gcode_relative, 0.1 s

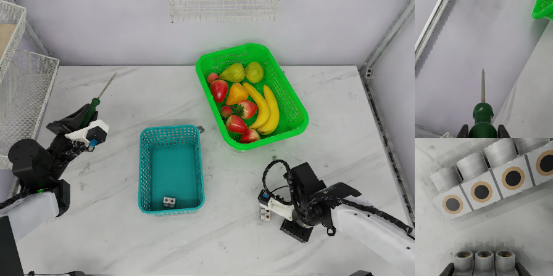R 181 -213 17, 3 6 -100, 86 -51 -1, 48. L 414 309 212, 94 -35 -2, -20 -47 -86, 22. Camera 23 18 799, 48 0 -88, 0 -100 1

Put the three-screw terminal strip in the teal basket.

T1 G91 G1 X-0.5 Y-0.4 Z13.8 A0.2 B0.0 C0.4 S2.4
T2 G91 G1 X0.0 Y0.0 Z0.0 A0.0 B0.0 C0.0 S0.0
